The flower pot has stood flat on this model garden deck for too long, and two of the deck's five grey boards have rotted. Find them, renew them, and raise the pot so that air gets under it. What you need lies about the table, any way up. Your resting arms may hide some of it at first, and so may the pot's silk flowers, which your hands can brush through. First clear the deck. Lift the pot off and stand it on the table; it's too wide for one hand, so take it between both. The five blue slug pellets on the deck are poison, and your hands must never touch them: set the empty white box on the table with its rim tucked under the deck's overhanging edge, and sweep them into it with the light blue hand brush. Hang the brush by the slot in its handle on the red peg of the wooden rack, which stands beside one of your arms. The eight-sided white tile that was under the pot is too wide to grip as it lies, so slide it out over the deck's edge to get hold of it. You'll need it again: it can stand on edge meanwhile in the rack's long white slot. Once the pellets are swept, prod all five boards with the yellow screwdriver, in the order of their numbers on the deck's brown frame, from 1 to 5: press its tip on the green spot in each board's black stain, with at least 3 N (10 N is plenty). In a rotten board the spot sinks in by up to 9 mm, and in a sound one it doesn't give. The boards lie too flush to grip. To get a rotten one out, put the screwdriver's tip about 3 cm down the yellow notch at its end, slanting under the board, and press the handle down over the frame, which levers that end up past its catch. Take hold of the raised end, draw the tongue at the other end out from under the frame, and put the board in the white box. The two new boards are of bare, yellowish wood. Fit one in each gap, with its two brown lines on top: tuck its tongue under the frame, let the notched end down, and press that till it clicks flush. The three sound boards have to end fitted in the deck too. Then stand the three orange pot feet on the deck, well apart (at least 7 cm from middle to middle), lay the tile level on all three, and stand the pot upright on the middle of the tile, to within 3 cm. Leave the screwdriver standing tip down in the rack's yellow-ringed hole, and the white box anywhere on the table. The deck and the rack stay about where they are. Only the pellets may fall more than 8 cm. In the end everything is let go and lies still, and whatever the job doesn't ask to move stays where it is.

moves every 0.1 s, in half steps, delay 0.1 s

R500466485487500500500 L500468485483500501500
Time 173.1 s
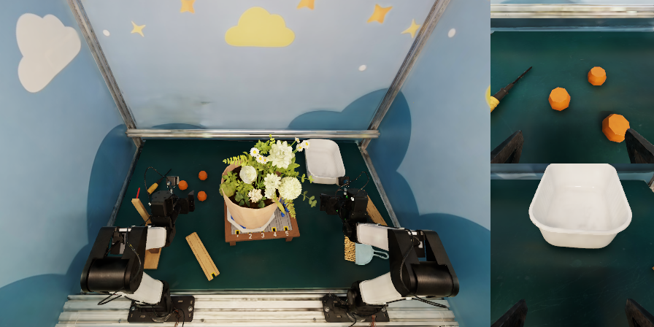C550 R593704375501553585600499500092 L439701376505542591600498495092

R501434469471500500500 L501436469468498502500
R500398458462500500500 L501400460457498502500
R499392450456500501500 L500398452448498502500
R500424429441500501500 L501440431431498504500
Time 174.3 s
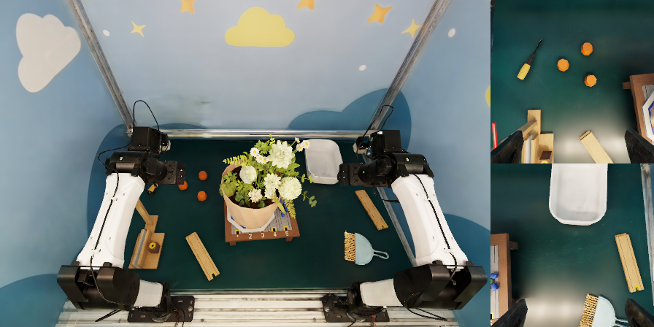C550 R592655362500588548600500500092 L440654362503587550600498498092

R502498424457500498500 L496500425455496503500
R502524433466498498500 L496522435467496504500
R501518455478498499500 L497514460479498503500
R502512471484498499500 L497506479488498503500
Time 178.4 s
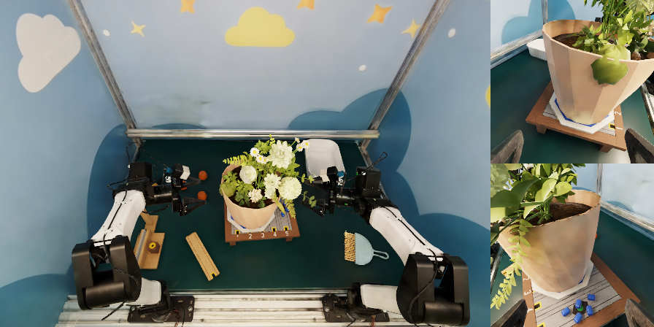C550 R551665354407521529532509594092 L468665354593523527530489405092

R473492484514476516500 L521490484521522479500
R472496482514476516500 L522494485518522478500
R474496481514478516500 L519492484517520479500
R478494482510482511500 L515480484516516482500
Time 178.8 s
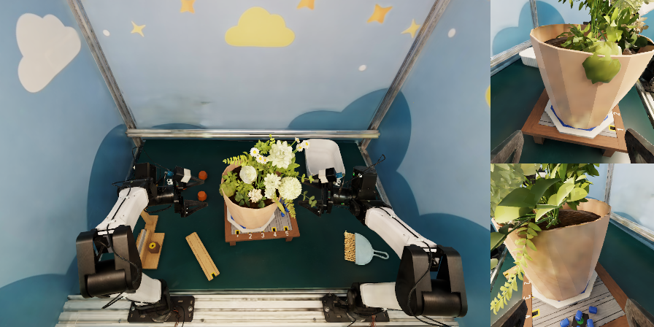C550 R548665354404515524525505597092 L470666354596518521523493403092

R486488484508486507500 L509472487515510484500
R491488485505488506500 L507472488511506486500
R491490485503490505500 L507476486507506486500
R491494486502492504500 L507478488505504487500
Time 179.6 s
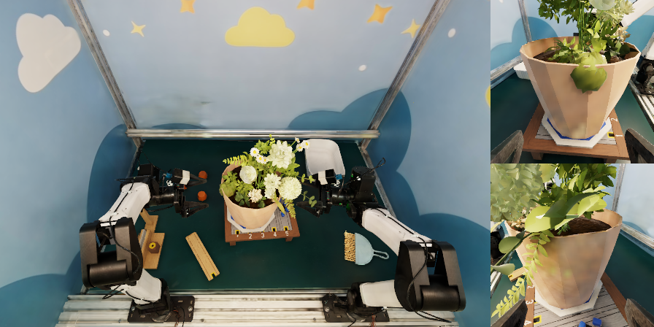C550 R546664352402509518518501598092 L472664352598509516516500401092

R498502496
hold
hold
hold
hold
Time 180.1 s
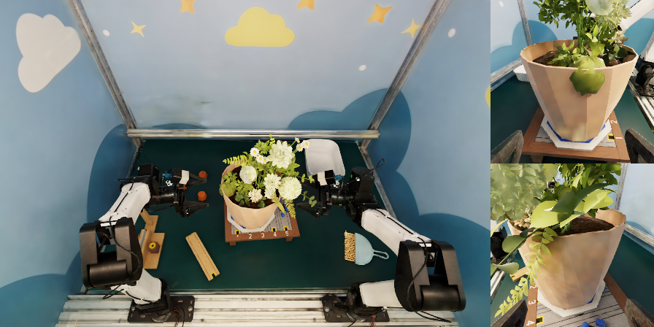C550 R546664352402509517517502598092 L472663352598508516516500401092

hold
hold
hold
hold
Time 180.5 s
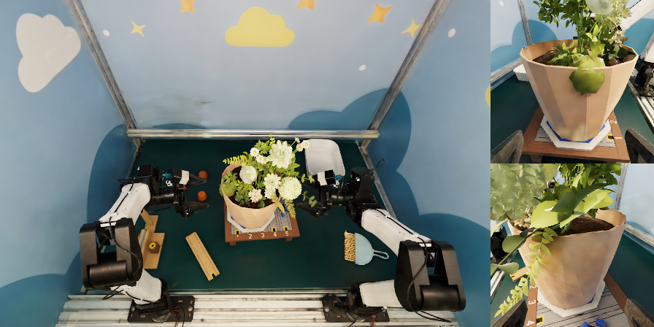C550 R546664352402509517517502598092 L472664352598508516516499401092

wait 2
R471498500 L529502500
R442498498 L559502499
R432498501 L568494504
R436494510 L570480527508494503500
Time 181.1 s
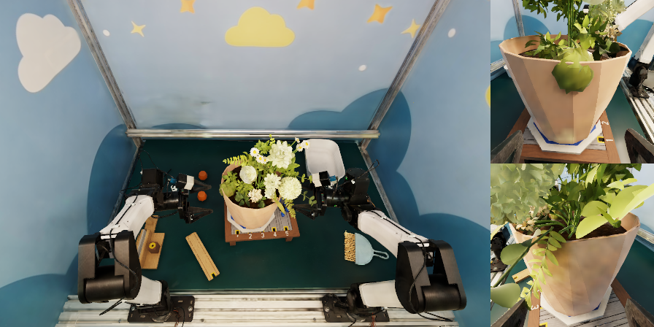C550 R540664350401510514514502599092 L477666348599508513513495401092

R445494519503510501500 L573480534508492503500
R452500520500510500500 L566478533507490501500
R457506520498510501500 L550472536511486499500
R474508521497508499500 L525476535511486499500
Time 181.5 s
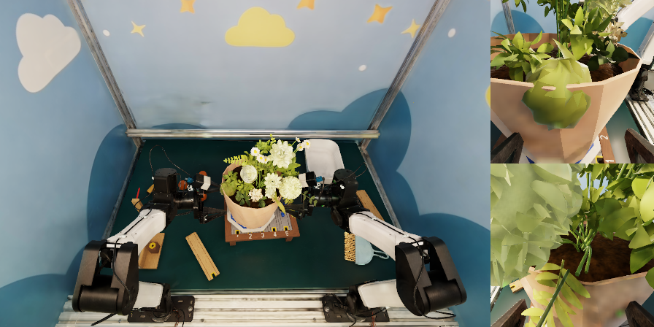C550 R531663350402509515515500599092 L487667348599510511512493401092

R478506510 L519478522513494499500
R481506498 L517480512514500498500
R482504495498494501500 L516480506516504497500
R482470495498492501500 L515448504517504499500
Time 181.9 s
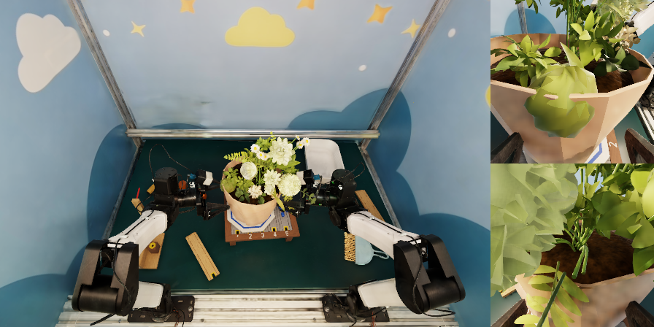C550 R530663353403510521521500598092 L488666351598511517518491402092

R483436492498492501500 L516414501517506499500
R483406497499492503500 L515384504517506499500
R484380494504490503500 L515360504521508497500
R485388516511488504500 L520378524522510496500
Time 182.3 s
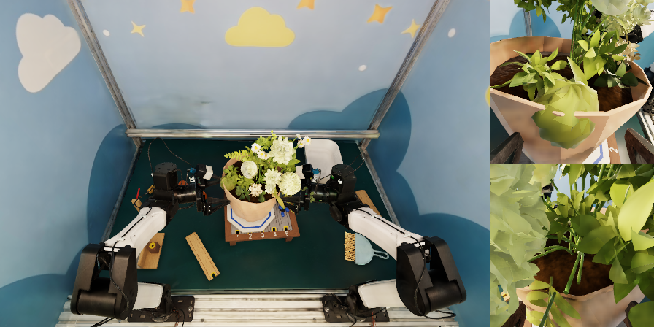C550 R530661354403513522523506597092 L488662353597512520521489403092

R486406537513486505500 L524406542520514495500
R488438530513486505500 L524442533516516497500
R486466542511484504500 L527468543510516498500
R484474547511484504500 L529474548512516497500
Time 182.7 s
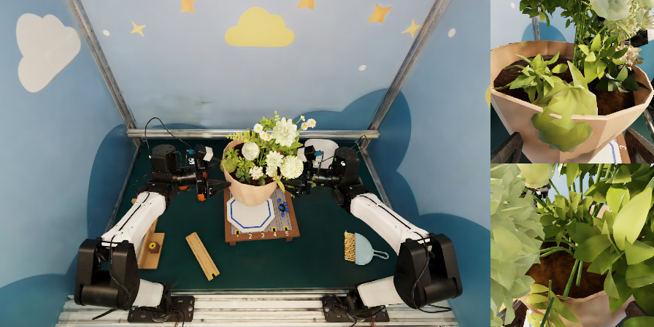C550 R530650363404513524525507597092 L489650363597512523524492403092

R483464559516484506500 L532464558518518496500
R483458563520484506500 L534458564522518496500
R481454564522482505500 L535454561524520495500
R482452561523482507500 L537454556526520494500
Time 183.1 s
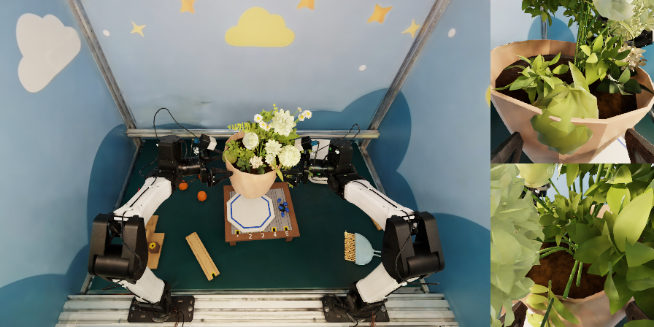C550 R531653375404514524526511596092 L490653376596514524526488404092

R480456560522482505500 L538458557526520494500
R480460560522482505500 L541460556523522493500
R477460559520482506500 L541458556523522493500
R475460560520482504500 L543458555522522494500
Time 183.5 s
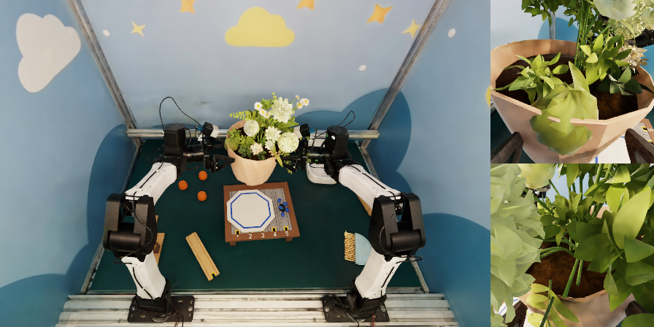C550 R532653390404513524526510596092 L491653390596514525526489404092

R474464558520482504500 L545460554522522494500
R473464557518482505500 L548460550520522495500
R473468555517482503500 L550464550520524495500
R471472556515482504500 L552468551518524496500
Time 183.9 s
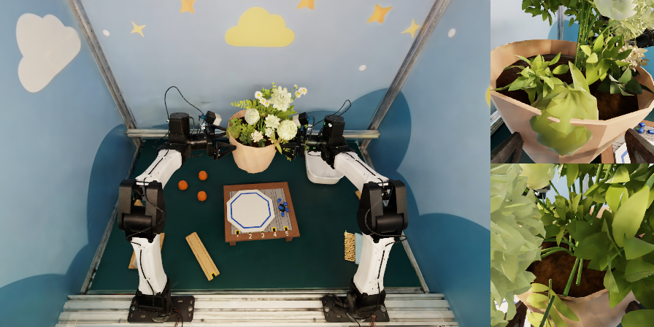C550 R533652404404513525526509596092 L492653405596513525527490404092

R468472550515482504500 L552468544518524496500
R466494536515480504500 L552490531518522496500
R463514524514480502500 L551510518515522495500
R463538506514480502500 L549536501515522495500
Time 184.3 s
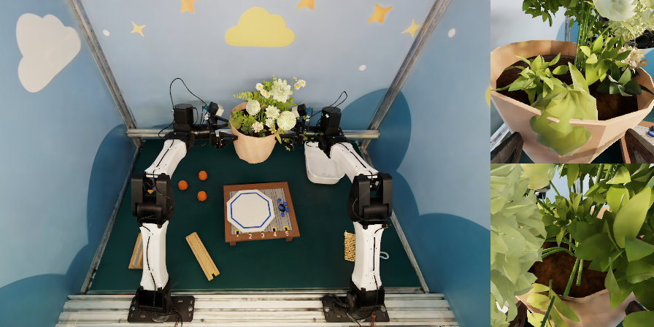C550 R534655417404512525526508596092 L493655417596513525527491404092

R462552494514480502500 L550550490518524496500
R461530483517482503500 L550526479522524494500
R461532478522482505500 L548528475526524494500
R459538479525482506500 L549534477528524494500
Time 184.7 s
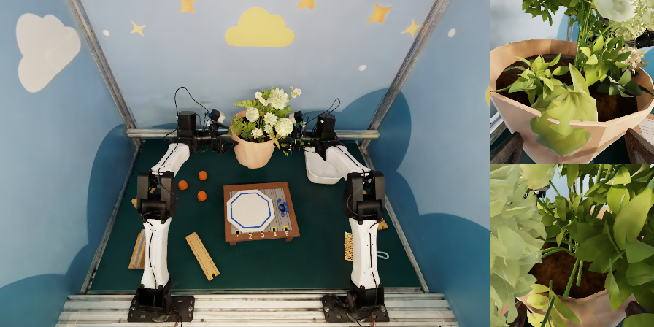C550 R534665420404514524526512596092 L493666420596515525527486405092

R460526481525480506500 L549526477528522494500
R458532482522480505500 L549536477526522494500
R460532481522480505500 L549540477523522493500
R459528479524482504500 L550534475525524493500
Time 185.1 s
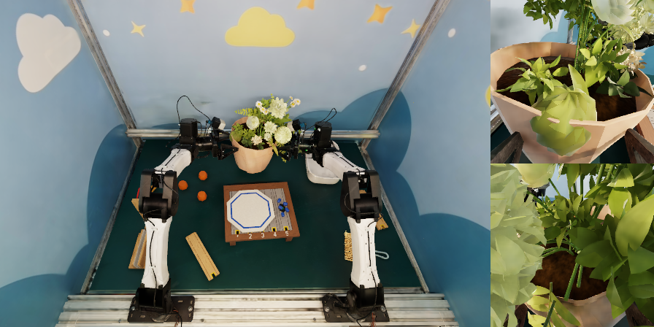C550 R534677421404514524526512596092 L493676421596514525527488404092

R460524477524482504500 L550530475525524493500
R460520475522482505500 L549524473523524493500
R458514476524480504500 L548520471523522493500
R458520476522480505500 L548522471522522494500
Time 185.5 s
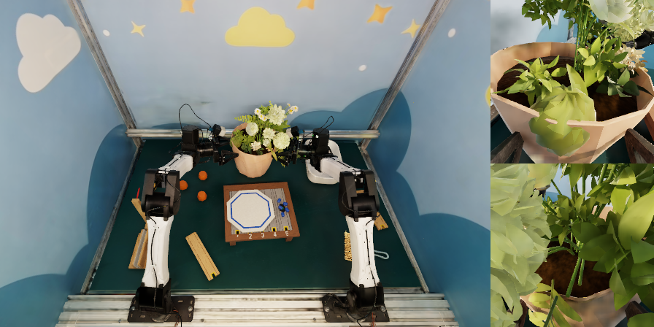C550 R534684421404513525526510596092 L493684422596513525526490404092

R460532475518480505500 L547534469518522496500
R459530473513480505500 L550528470515522495500
R460526470508480503500 L549522468512522497500
R485522472503482501500 L523520469507522497500
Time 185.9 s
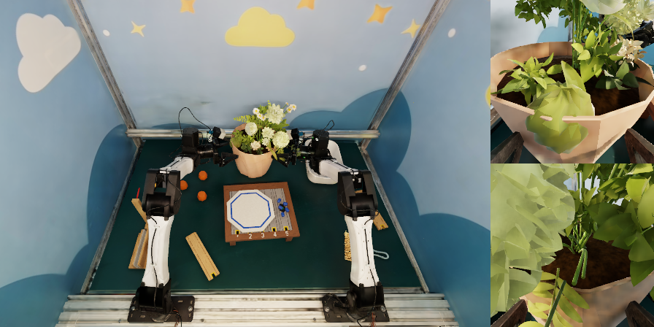C550 R534685422404511526526503597092 L493685422596512526526495404092

R510520473501482502500 L500518471505522497500
R533518476499482503500 L475516474505522496500
R552518480498484501500 L456514481503520496500
R550518490496488502500 L456514490501514497500
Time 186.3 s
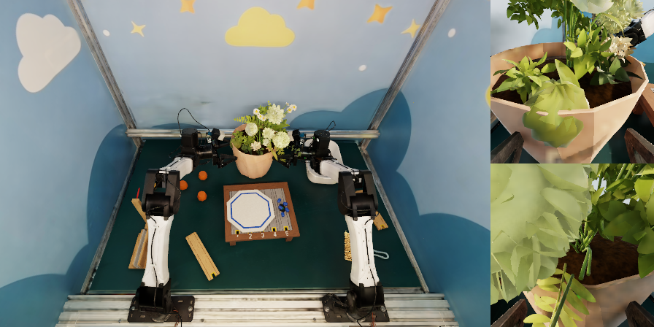C550 R535685420403510522522501597092 L492686420597510521522497402092

R555514501496494500500 L449514504502506499500
R560508510 L442516514
R557510513 L442518518
R552516511 L447522518
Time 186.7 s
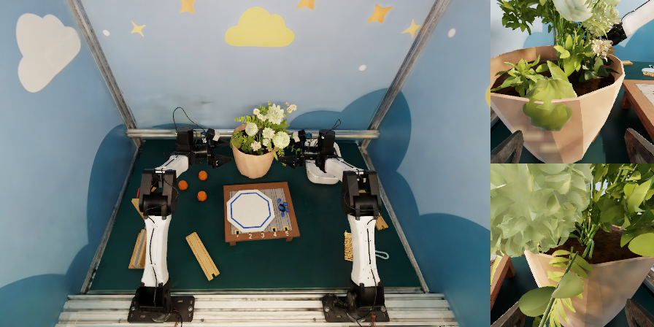C550 R541685418402509516517501599092 L488684418599508514514499401092

R544520510 L454524515
R537522509 L462526513
R535522508 L464524512
R535520508 L463524515
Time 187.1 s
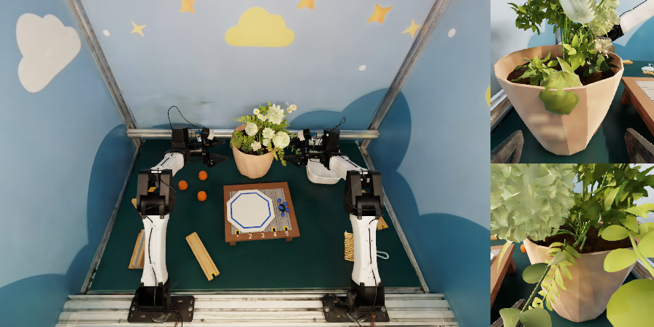C550 R545684419402509516516500599092 L483684419599508514514499401092

R537518509 L462522513
R536518510 L462522513
R530518508 L468524513
R525520506 L475524512
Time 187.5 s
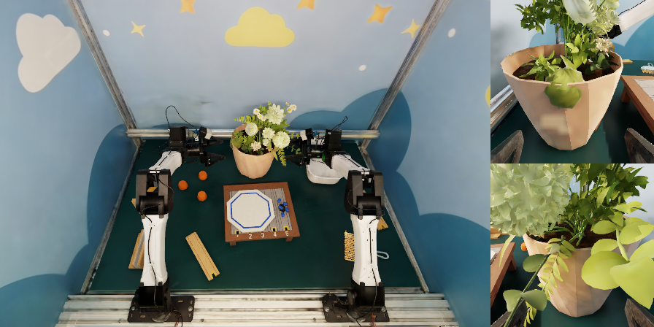C550 R547684420402509516516500599092 L481683419599509514514499401092

R520520506 L478524510
R520518506 L480524509
R520518506 L481522511
R518516505 L481522511
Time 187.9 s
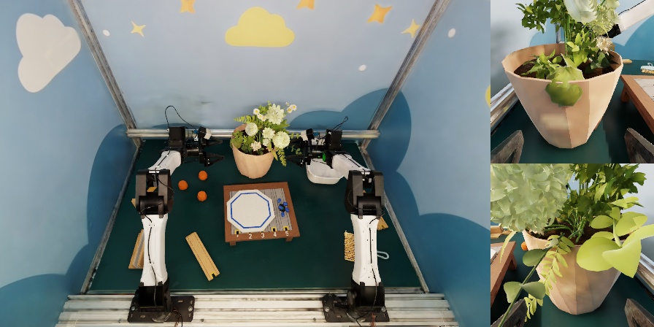C550 R548685420402510516516501599092 L480684419599509514514499401092

R512510503 L482520508
R505502502 L487512506
R498496501 L493502503
R496494500 L501496502
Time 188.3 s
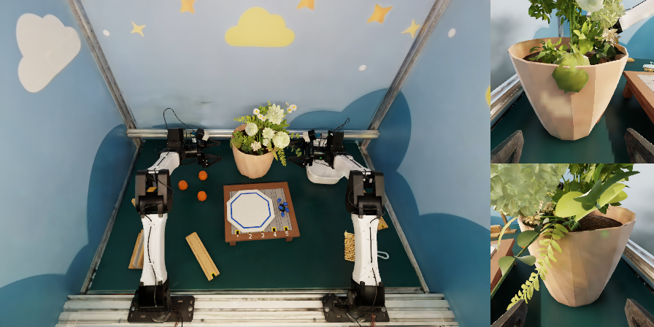C550 R551687420402510517517503598092 L477687421598509516516497401092

L503496501
hold
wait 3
R524506489504512489489
R548510480505522478489
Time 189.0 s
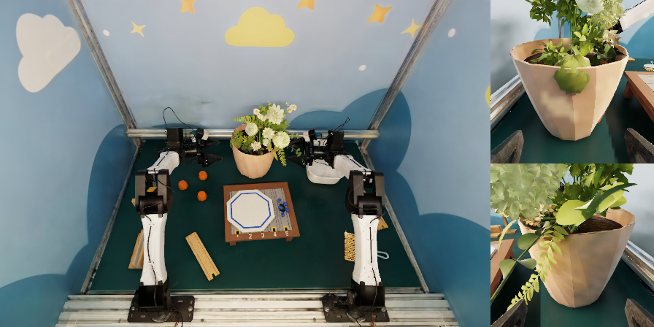C550 R551687420402510517517502599090 L477686421598509516516498401092

R564512468505530464484
R580494467511532457490
R581482466514528449485
R576488464512522446489
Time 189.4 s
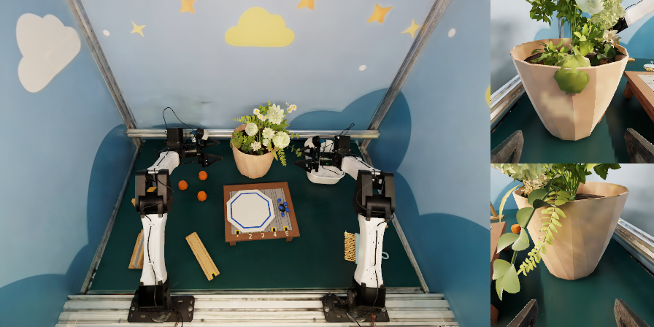C550 R560691416407523528529500596070 L477686421598509516516498401092

R574506459503514441484
R572520451496510440489
R575524447492504440486
R576512449492498440491
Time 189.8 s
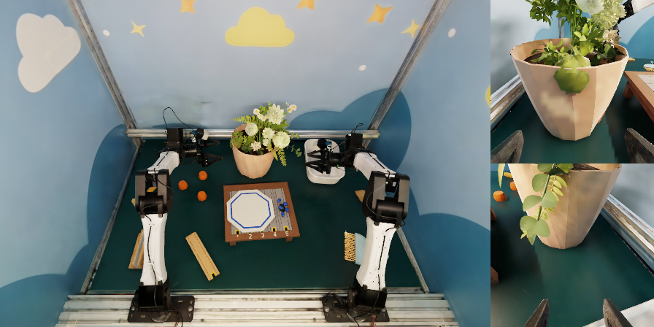C550 R571693412418545536535489593050 L477686421598509516516498401092

R576496449492490440493
R575492447491486442500
R550496452489486459500
R545510446483484464500
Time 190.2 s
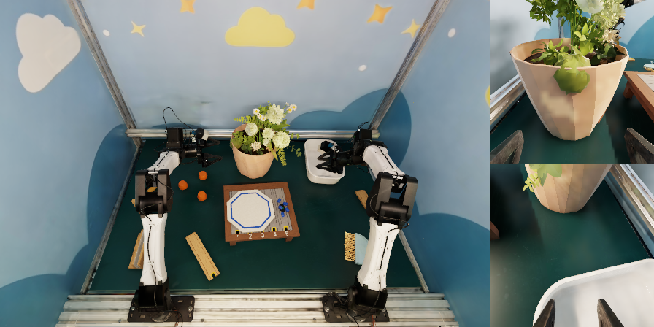C550 R581693409431563534529481594041 L477686421598509516516498401092

R542520447480484467500
R542522452478484468500
R533524458480488476500
R529526458478488482500
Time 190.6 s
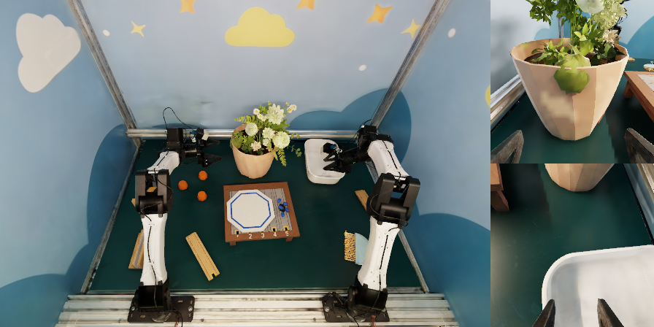C550 R588692405440575528519479596041 L477686421598509516516498401092

R525522460479488483500
R522518463482488484500
R522516463482490486500
R522514461482490489500
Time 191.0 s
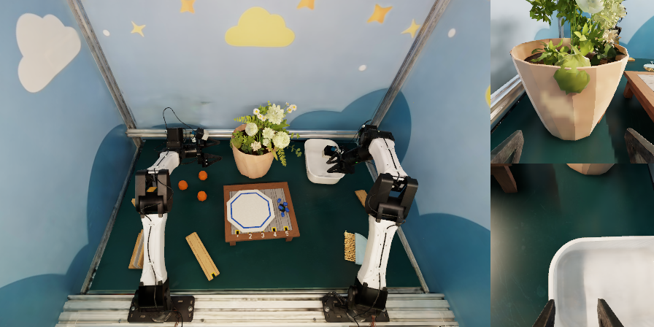C550 R592694403446581521512483598041 L477686421598509516516498401092

R521514464482490489500
R522514466482492489500
R513512467483494492500
R507510468486496493500
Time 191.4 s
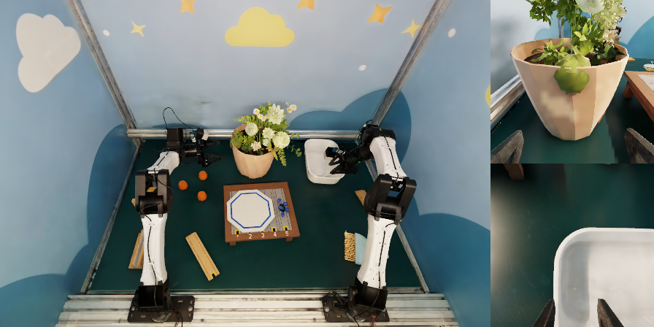C550 R595695402449584517507485599041 L477686421598509516516498401092

R504508471488498497500
R503508474488498497500
R502506475488498499500
R502506475488498499500
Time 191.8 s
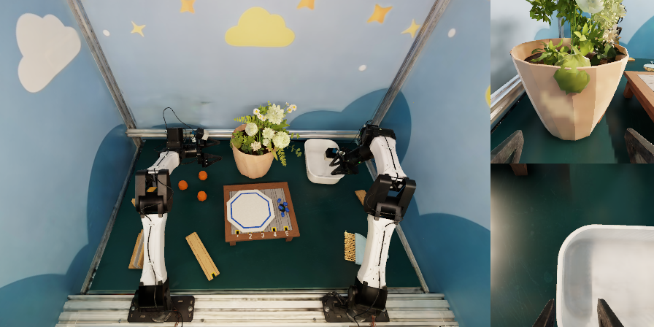C550 R595695401450585515506486599041 L477686421598509516516498401092

R502506481491500500500
R503504488493500499500
R503504492
R500502496
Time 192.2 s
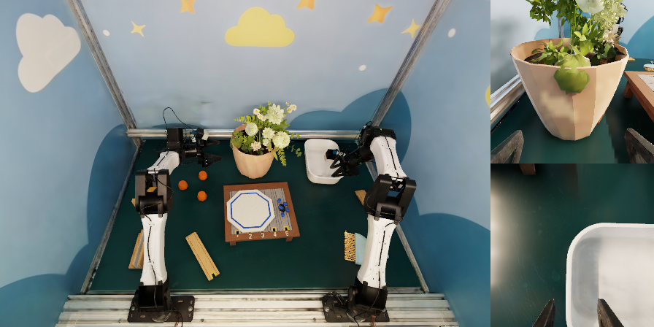C550 R595695399451586511505490599041 L477686421598509516516498401092

hold
hold
hold
hold
hold
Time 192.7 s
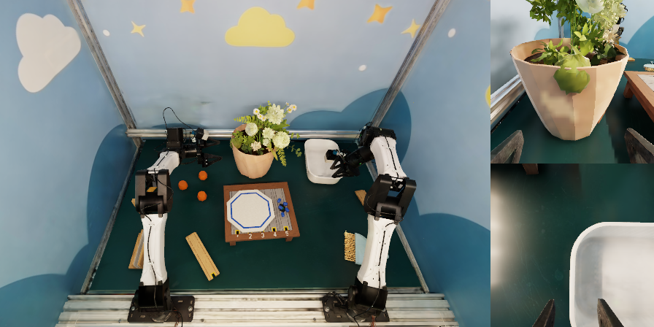C550 R595696398451586510505492600041 L477686421598509516516498401092

hold
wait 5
R496520502
R493536503
R493540503
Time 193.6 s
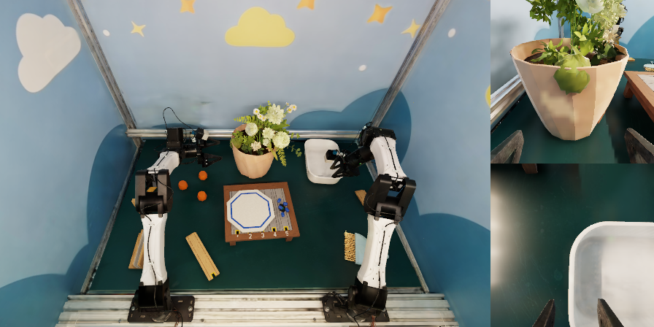C550 R596697398451586509505492600041 L477686421598509516516498401092

R494530507
R493520512508500498500
R492518511508500498500
R491508509508500498500
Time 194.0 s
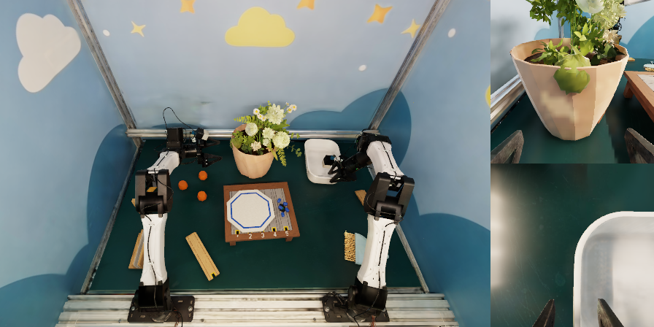C550 R595704397450586508506494600041 L477686421598509516516498401092

R489502510508500498500
R491498509508500498500
R490498507506500499500
R489500505506500499500
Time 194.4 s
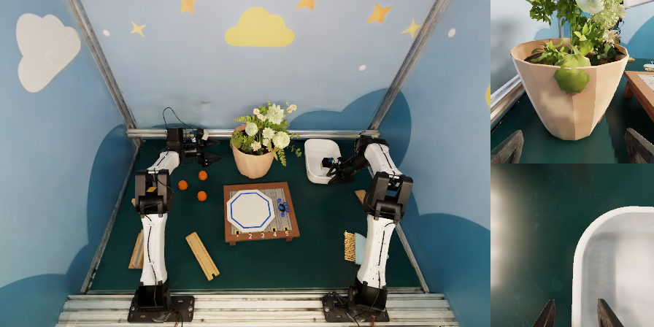C550 R595708398450586508505493600041 L477686421598509516516498401092

R489500505
R490496502
R491488504
R493486503
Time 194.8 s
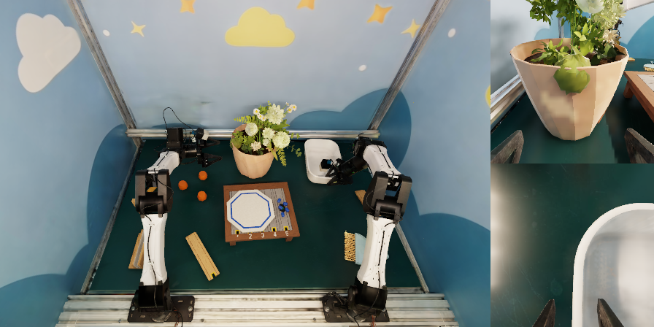C550 R594711398450586509505493600041 L477686421598509516516498401092

R493484503
R492484502
R492484502
R494482501
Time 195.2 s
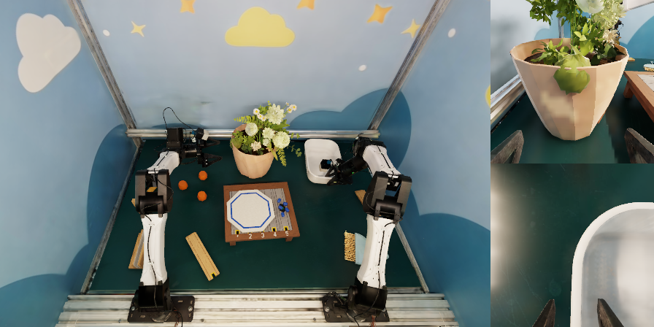C550 R594711398450586509505493600041 L477686421598509516516498401092

R495480503
R499480503
R499488503
hold
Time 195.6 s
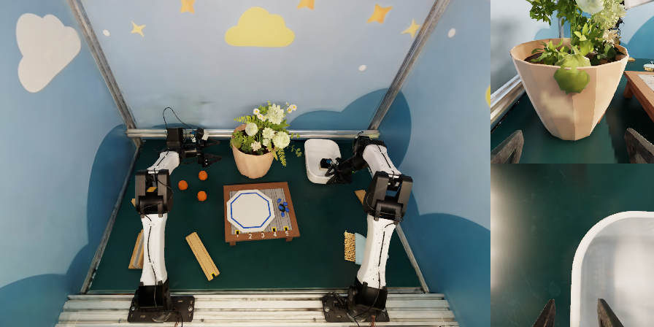C550 R594709398451586510505491599041 L477686421598509516516498401092

R500504500
R499504498
R499504498
R499504498
R499504498
R499504498
R499504498
R499504498
R500504500
R499504498498500501460
R499504498498500501460
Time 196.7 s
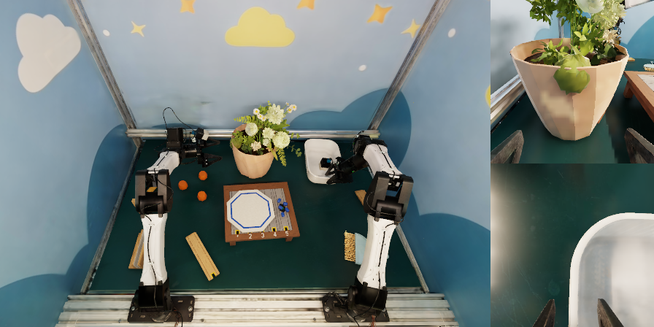C550 R594708399451586511505490599029 L477686421598509516516498401092

R500504500498500501483
R500504500498500501494
R499504498498500501494
R499504498498500501494
R500476500
R500448500
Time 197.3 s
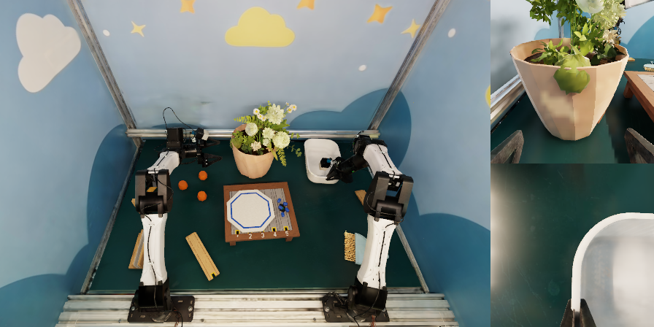C550 R594708399451586511505490599007 L477686421598509516516498401092

R500424500
R499414498
R498444492
R498478486494500501494
